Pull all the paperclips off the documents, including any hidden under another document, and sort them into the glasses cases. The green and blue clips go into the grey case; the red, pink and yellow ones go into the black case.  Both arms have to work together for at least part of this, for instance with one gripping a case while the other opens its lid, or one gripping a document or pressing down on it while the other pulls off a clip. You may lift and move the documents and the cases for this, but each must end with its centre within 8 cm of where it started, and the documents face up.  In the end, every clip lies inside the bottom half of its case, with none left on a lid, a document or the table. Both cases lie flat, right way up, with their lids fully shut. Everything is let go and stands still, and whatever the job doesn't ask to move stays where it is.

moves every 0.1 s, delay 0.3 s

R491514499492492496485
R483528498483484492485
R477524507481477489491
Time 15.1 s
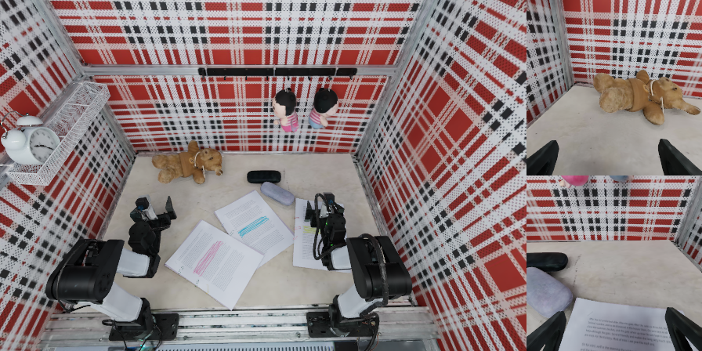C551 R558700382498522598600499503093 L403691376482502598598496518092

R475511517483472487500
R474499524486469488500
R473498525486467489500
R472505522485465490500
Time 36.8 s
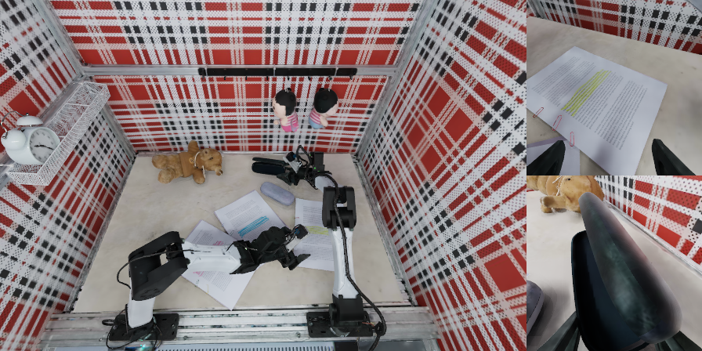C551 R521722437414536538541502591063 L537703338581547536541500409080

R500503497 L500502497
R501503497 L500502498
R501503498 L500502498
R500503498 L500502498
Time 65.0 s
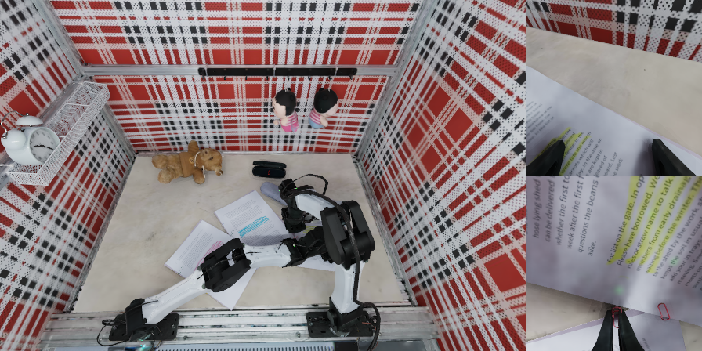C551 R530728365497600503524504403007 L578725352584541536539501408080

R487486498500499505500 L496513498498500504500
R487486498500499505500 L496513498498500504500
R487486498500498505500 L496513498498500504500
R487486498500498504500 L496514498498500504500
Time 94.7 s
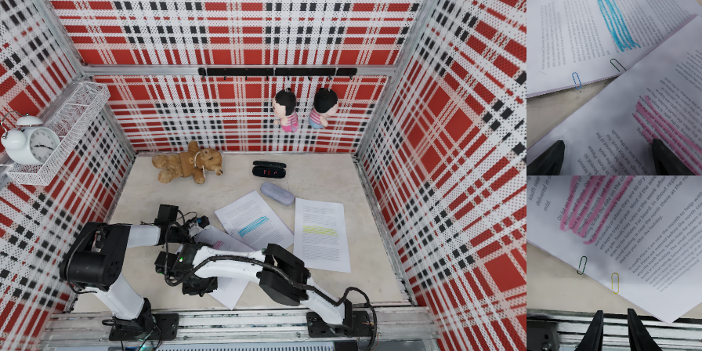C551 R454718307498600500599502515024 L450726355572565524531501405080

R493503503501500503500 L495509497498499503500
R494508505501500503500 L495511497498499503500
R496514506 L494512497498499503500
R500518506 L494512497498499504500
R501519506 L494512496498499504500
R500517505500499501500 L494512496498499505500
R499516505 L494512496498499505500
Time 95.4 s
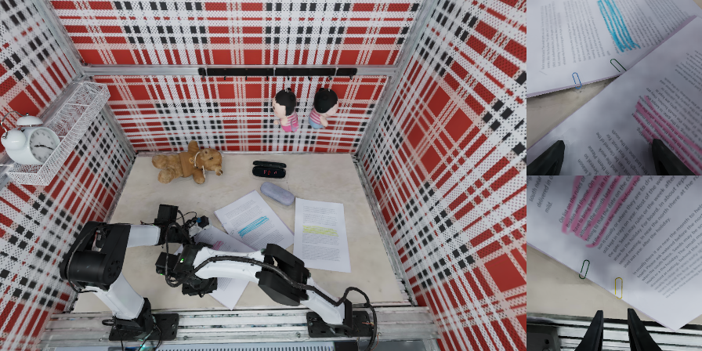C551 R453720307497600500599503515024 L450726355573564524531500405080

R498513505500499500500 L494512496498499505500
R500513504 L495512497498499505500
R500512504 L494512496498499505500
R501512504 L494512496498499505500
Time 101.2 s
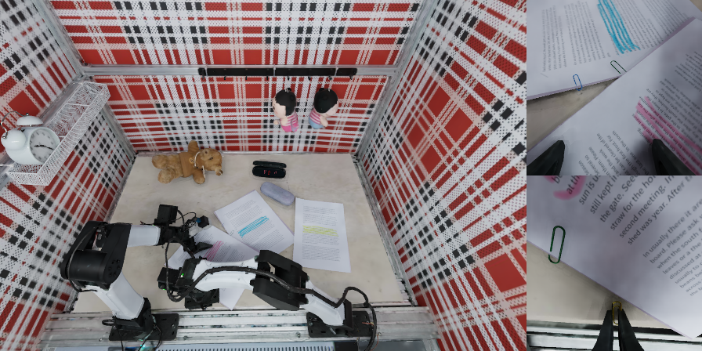C551 R455728297500600494598501518007 L450725355574563524531501405080

R495491507502501504500 L493512497497498506500
R496496506502501502500 L493512496497498506500
R498501505 L493512496497498506500
R498502504 L493512497497498506500
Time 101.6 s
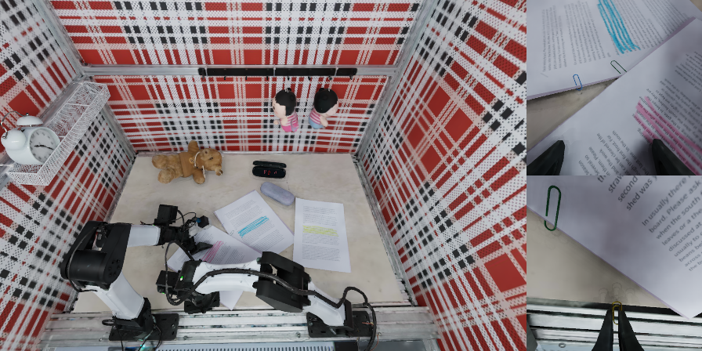C551 R456725295499600491598502518007 L450725355574563524531501405080

R498502504 L493512496497498506500
R498502503 L493512496497498506500
R497502502 L493512497497498506500
R497502502 L493512497497498506500
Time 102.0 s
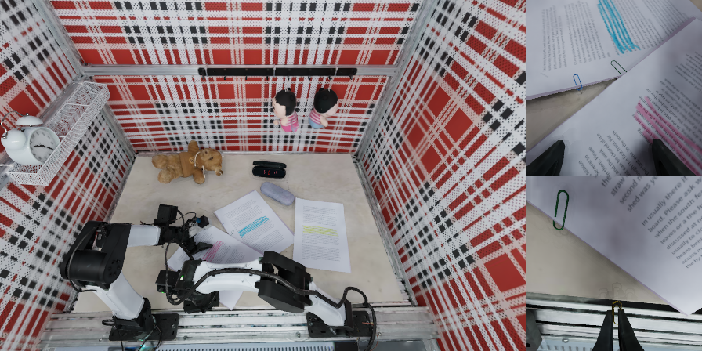C551 R456724295499600492598503518007 L450725355574563524531501405080

R498502501 L493512496497498506500
R498502501 L493512497497498506500
R499502501 L493512497497498506500
L493512497497498506500
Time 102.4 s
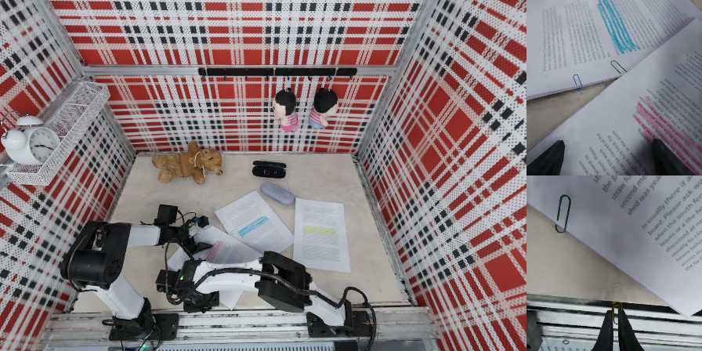C551 R456724295498600493598503518007 L450725355574563524531501405080

L493512497497498506500
L493512496497498506500
L493512497497498506500
L493512497497498506500
R500496501501498500500 L498499503501500502500
R501490503502497500500 L503486509506501498500
R501480517505496504500 L506470516511503495500
R501472531508495508500 L510455523516504493500
R514468554511496510500 L508453517513505494500
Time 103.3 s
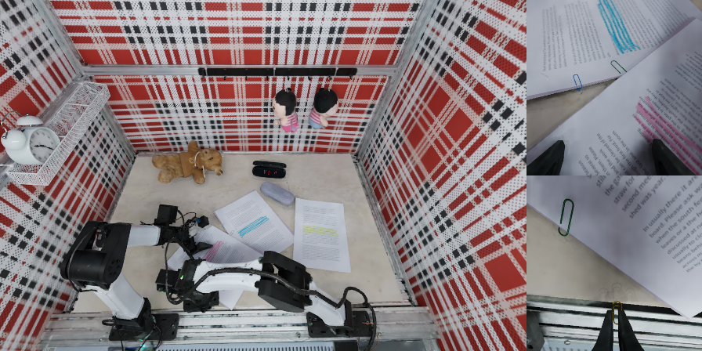C551 R455724296497600493598504518007 L450725355574563524531501405080

R525464571514498512500 L507452509510507494500
R533467581517499512500 L494458493503506496500
R534472585519499511500 L483466479496504497500
R532477584521498510500 L476462481493500496500
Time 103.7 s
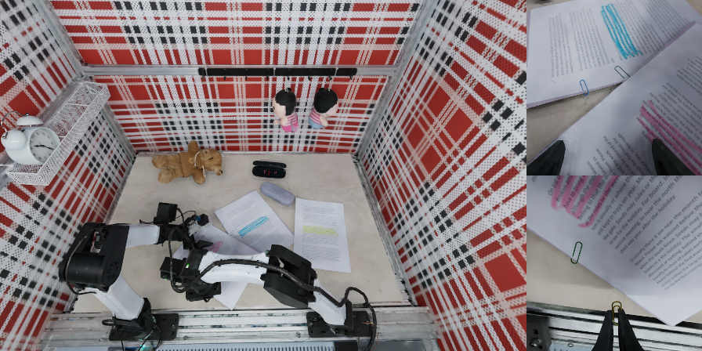C551 R457719307492600499598508518007 L450722357574562526530504405080

R530478584522498508500 L477456487493497494500
R530478585523498507500 L497440506497499491500
R530476586524499506500 L515428520500501488500
R533475586524500504500 L536417535504505485500
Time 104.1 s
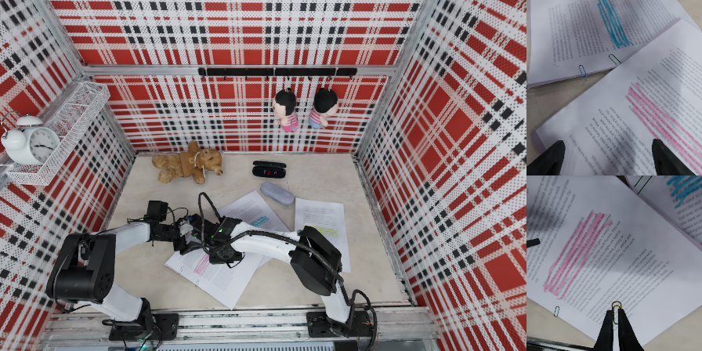C551 R470712334485598515598513513007 L442718351571567522532497405080

R533475586525502502500 L549412541505507482500
R533474586525503500500 L555417543504508482500
R531474586525503499500 L554422543503508482500
R531476587525504496500 L544435534503507484500
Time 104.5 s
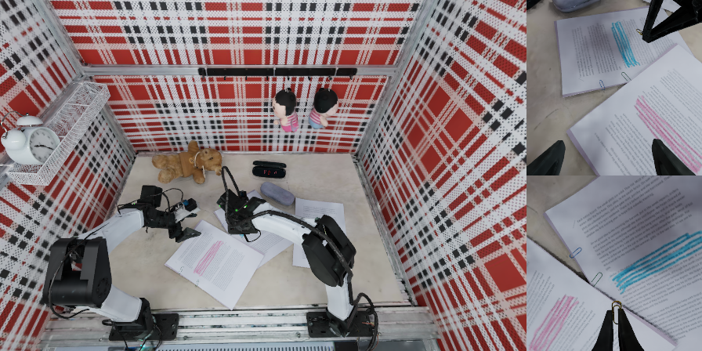C551 R482709362483592534598515510007 L443702359572565522532496405080

R531479590524505495500 L534444525504507485500
R533484588523507492500 L522459510502505488500
R534485587522508491500 L515466502502504489500
R530485584521508492500 L511470498503504490500
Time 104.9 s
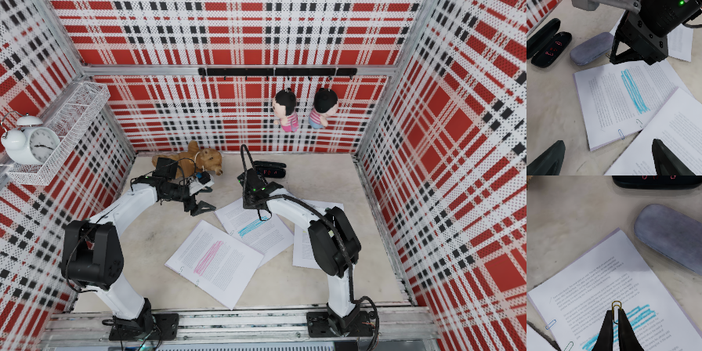C551 R495703388488583554599512504007 L457686374579558520526498403080

R526484581520508493500 L509470498504504490500
R518489565516506495500 L509470498504504491500
R511495550513504497500 L510470498504504491500
R503504531509501498500 L509471499504504492500
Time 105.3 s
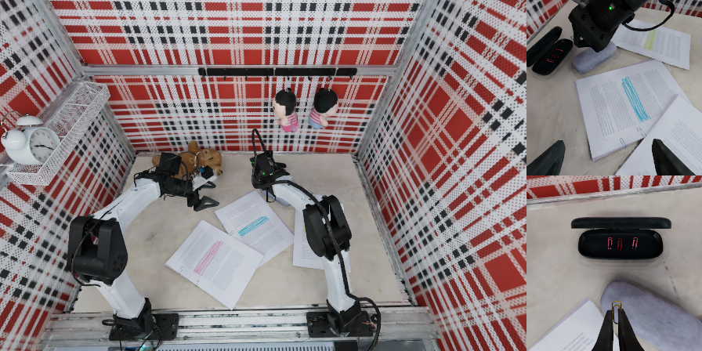C551 R507702415501573568600505494007 L459685376580557519526496403080

R498509521507499499500 L506476498504503493500
R497515517506499499500 L504484497503503495500
R497519517505499500500 L503490497502502497500
R499522517504499500500 L501493498
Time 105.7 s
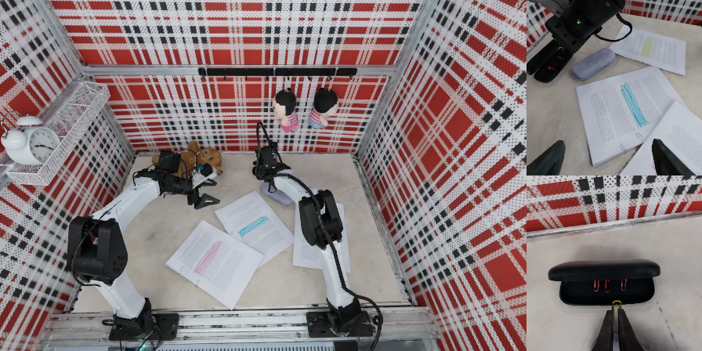C551 R511704429507567574599502489007 L460681377583553518524496403080

R500524516504499499500 L500495499
R500521515503499500500 L499497500
R498517514504499500500
R497510513504498500500
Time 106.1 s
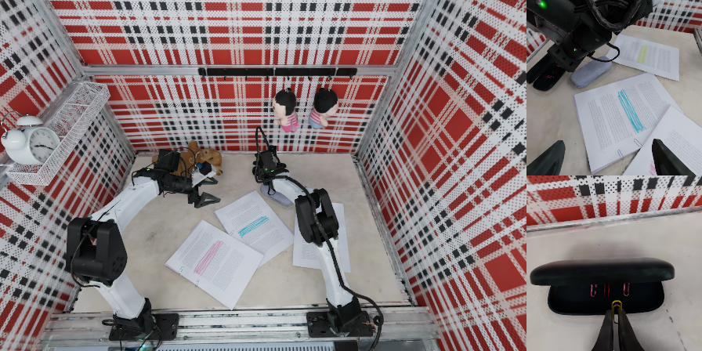C551 R512712432508566574599501489007 L462678376585550517522496403080

R496504512505498501500 L500501501
R495497511505498501500
R495493511505498501500 L500501501
R495494509505498501500 L499501501
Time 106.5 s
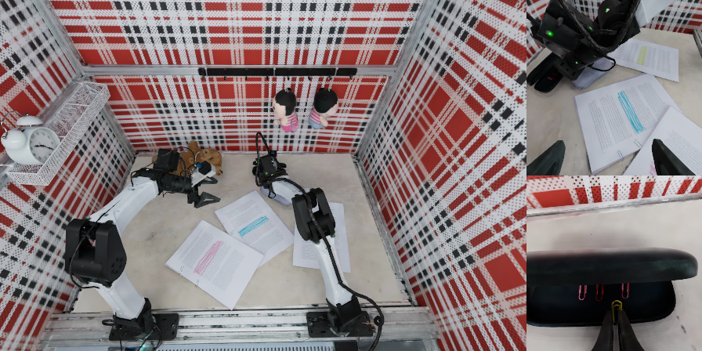C551 R513720433509568573599499488007 L462677376585549517522496402080

R495495508504498501500 L499501501
R496497507504498501500 L499501501
R496497506503498501500 L500502501
R497498506503498501500
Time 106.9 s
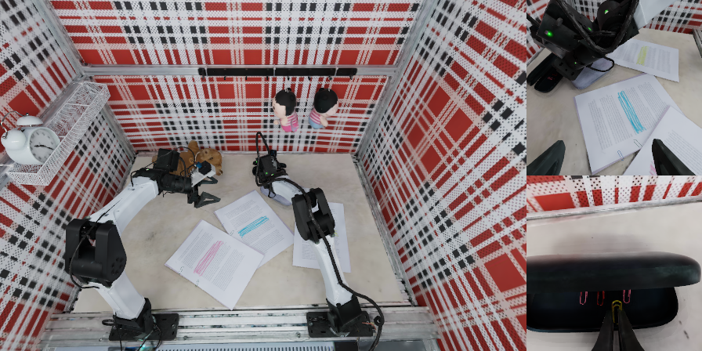C551 R512720434509566574599500488007 L462677376585549517522497402080

R497499504 L500502501
R498500502 L499502501
L499502501
L499502501
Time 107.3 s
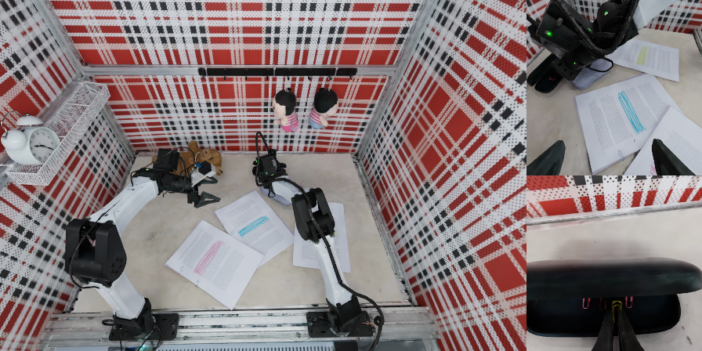C551 R512719435508565576599501489007 L462677376585549517522497402080

hold
hold
hold
R501501499499501499518 L500501501500499500508
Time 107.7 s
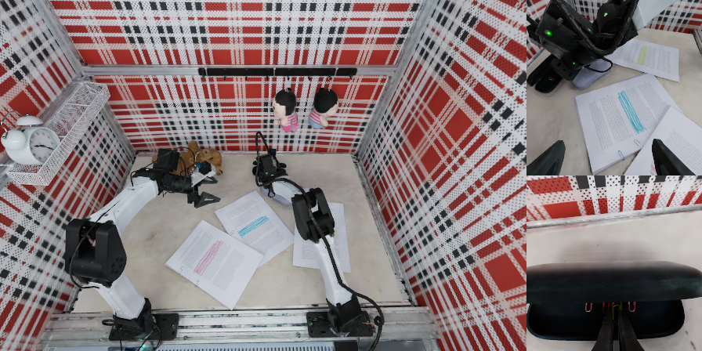C551 R511719436507564577600502490007 L462677376585549517522497402080

R501501499499501499518 L500500501500499500508
R500499500500501500511 L500501501500499500505
R500498500
R501495500
R501492499
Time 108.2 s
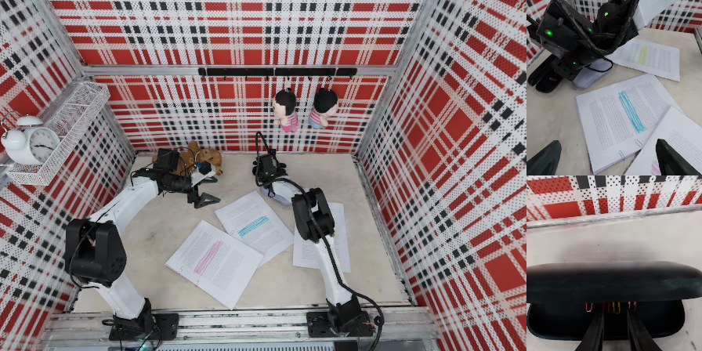C551 R511719436506564577600502490024 L461677376585550518522497402088

R501487496
R501482494 L500502499
R501475489500501499500 L500502498
R501467485499501499500 L500502498
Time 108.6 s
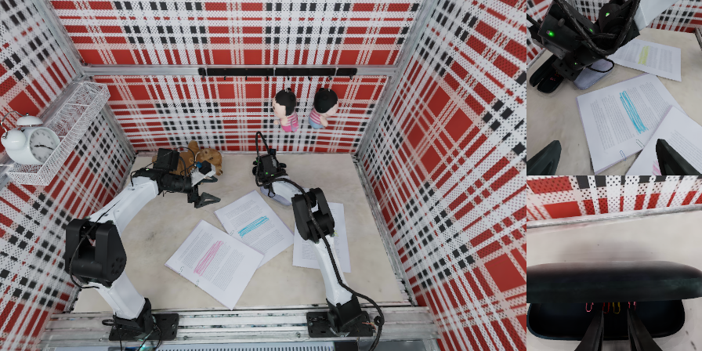C551 R511719436506564577600502490024 L461677377585549518522498402088

R500455482 L500502498
R500445482501500500500
R493437486504496501500
R485435489506492502500
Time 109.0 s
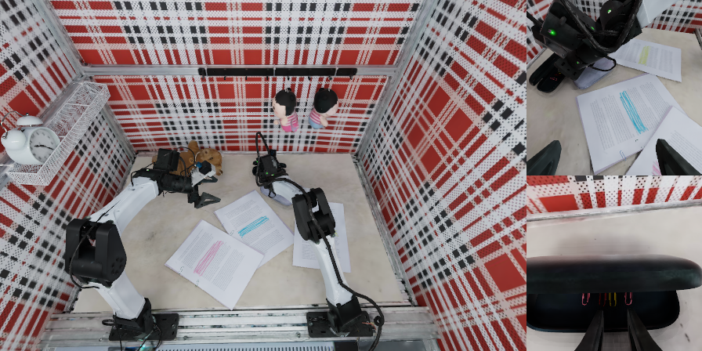C551 R512718434507566575600500490024 L461677377585549518523497403088

R482451483505487502500
R482467477503483501500
R488487472500484500500
R491497474499486499500
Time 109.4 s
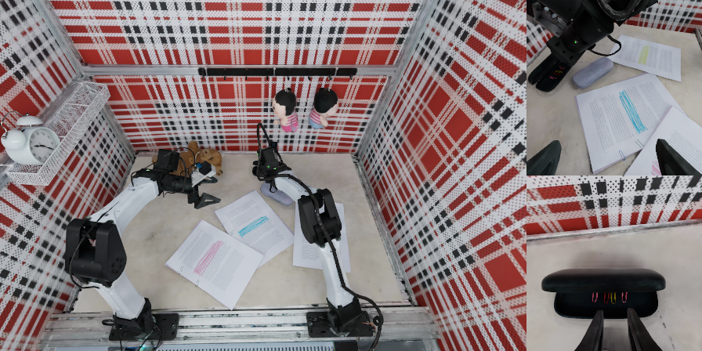C551 R511704432504563577600502493024 L461677376585550518523497403088

R491494483501491500500
R492486492503494501500
R492477498505496502500
R492474499506497503500
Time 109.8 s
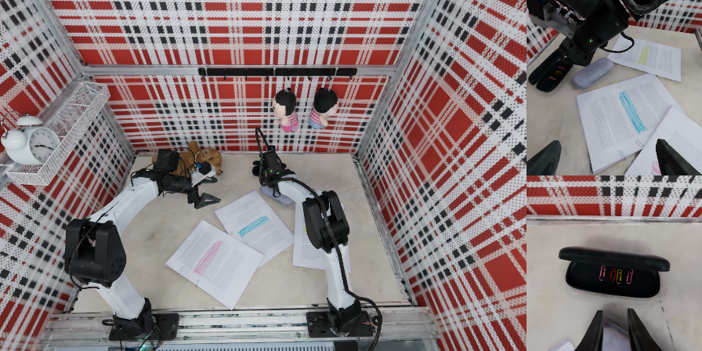C551 R510706424496567574600500506024 L461677376585550518523497403088

R493475498505498503500
R494476498505498503500
R494478498504498502500
R495486499503499501500
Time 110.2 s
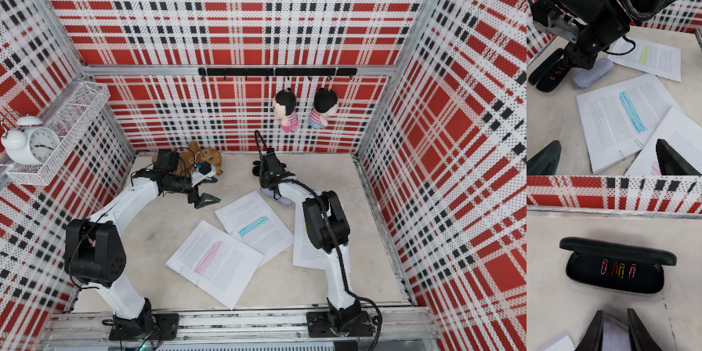C551 R510707423494567574600499509024 L461677376585550518523497403088

R497497499
R500505499
R502506499
R502506499
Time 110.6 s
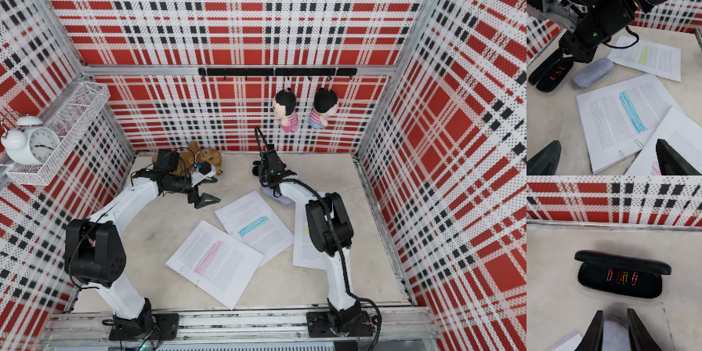C551 R508700423491563577599501510024 L461677376585550518523497403088

R502505500
R502505500
R502504500
R502504500
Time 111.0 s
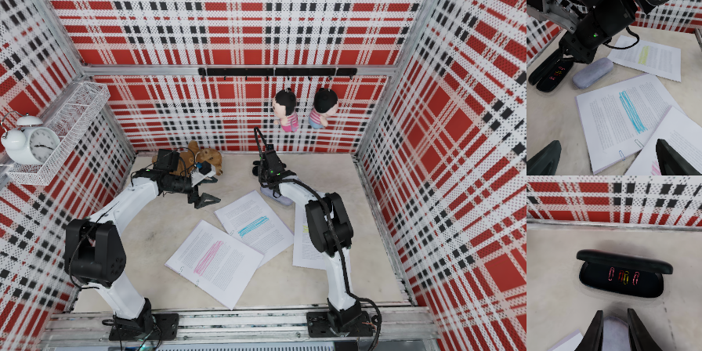C551 R508700423491563577599501511024 L461677376585550518523497403088

R502504500
R502504500
R502507504497499499485
R503510507496499498485
R503512521495499498492
R503513534496499499500
R505510544498499500500
R507509546499500500500
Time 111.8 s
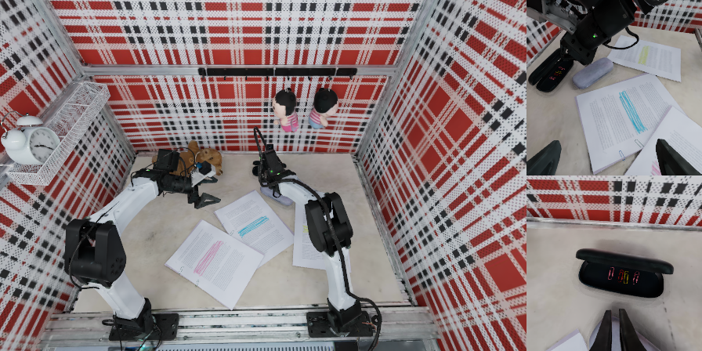C551 R507701424491564576599500511009 L461677376585550518523497403088

R505508540501499501500
R501509534502499502500
R500516518
R499521510
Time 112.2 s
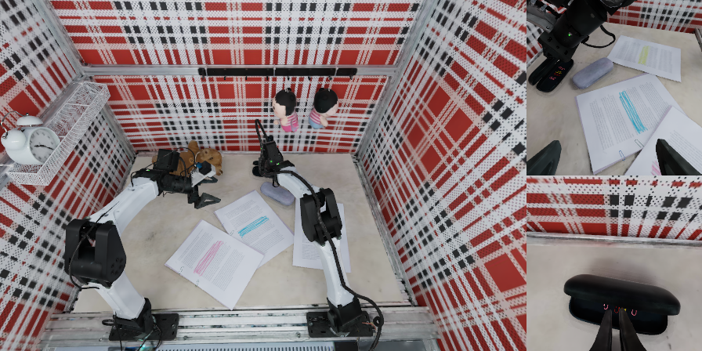C551 R508702438492563577600501510009 L461677376585550518523497403088

R499523499
R499522494
R498523489
R497518485
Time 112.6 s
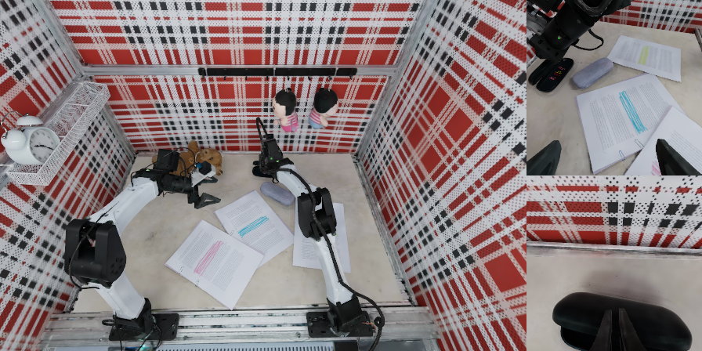C551 R508705444492562578600501510009 L461677376585550518523497403088

R499520483
R501523482497500500500
R502527484496500499500
R502531485495501499500
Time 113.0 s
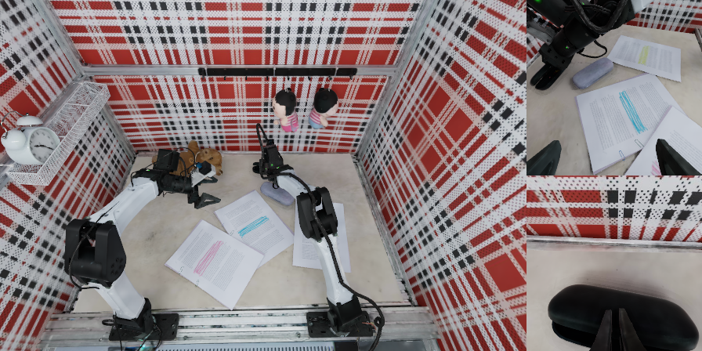C551 R508710442491560579599502510009 L461677376585550518523497403088

R503527489495501499500
R502517494
R501514495
R501514494496500500500
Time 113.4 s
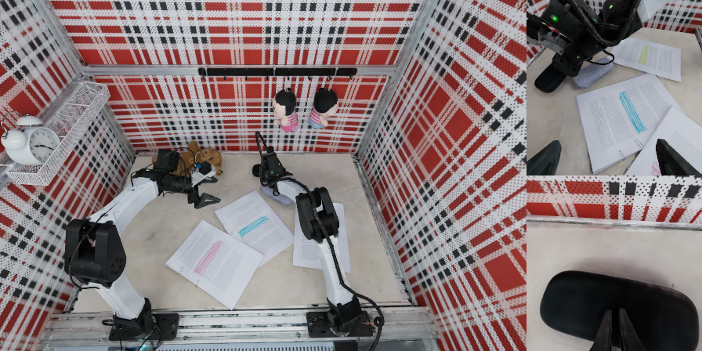C551 R509717437491562578599501511009 L461677376585550518523497403088

R501514494495500500500
R500514494495500500500
R501514494495500500500
R501514494495500500500
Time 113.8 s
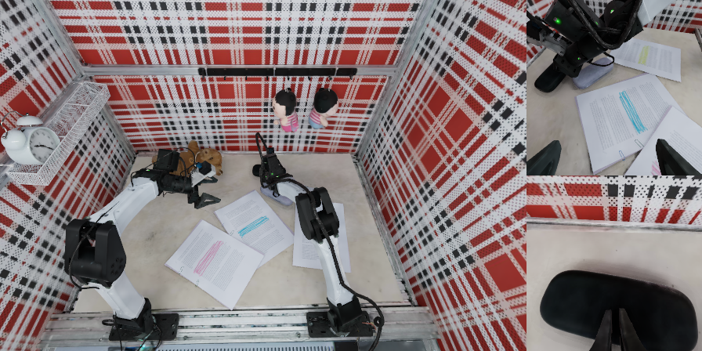C551 R509717437491561579599501511009 L461677376585550518523497403088

R501514494495500500500
R501514494495500500500
R501513494495500499500
R501513494495500499500
R501513494496500499500
R501512495496500499500
R501512495496500499500
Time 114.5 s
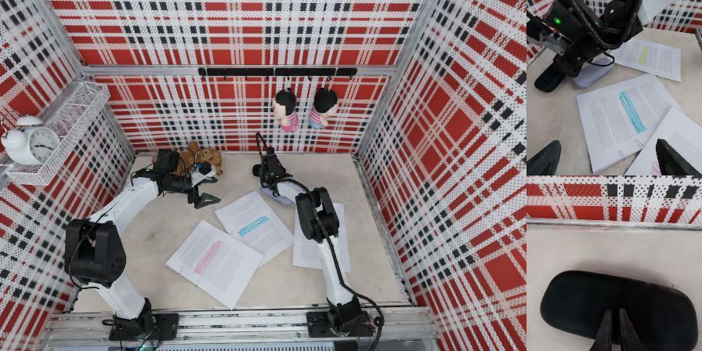C551 R509717437491561579599502510009 L461677376585550518523497403088

R501511495496500499500
R501511495497500499500
R501511495497500498500
R501511495497500498500
R501511495497500498500
R501511495497499498500
R501511495497499499500
R501511495497499498500
R500502499499500499500
R499493503502500500500
R498481506505500502500
R497468510508501503500
R496462512510501503500
R495457513511501504500
R495457513511500504500
R495457514511500504500
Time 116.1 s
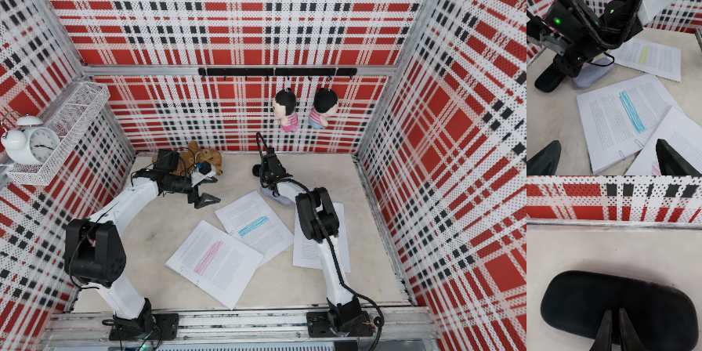C551 R509717437491561579600502509009 L461677376585550518523497403088

R495457514512500504500
R495457514512500504500
R495457514512500504500
R495457514512500504500
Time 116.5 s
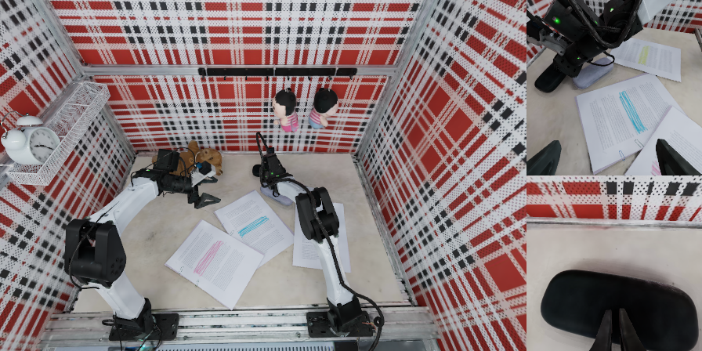C551 R509717437491562578600502509009 L461677376585550518523497403088

R495458514512500504500
R495460513512500503500
R496464511511500503500
R497470509509500502500
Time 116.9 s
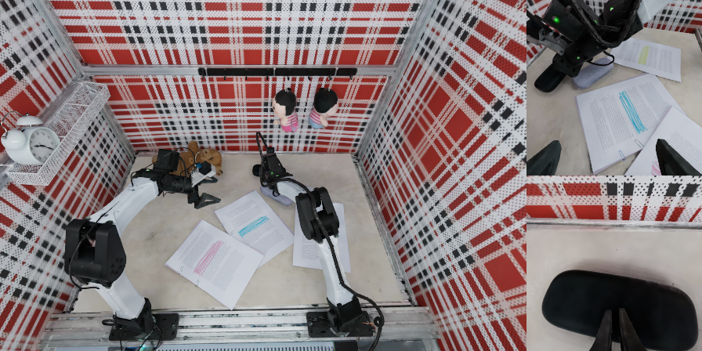C551 R509716437491561578600503509009 L461677376585550518523497403088

R498479506506500501500
R499491503
R501502500
R501507498
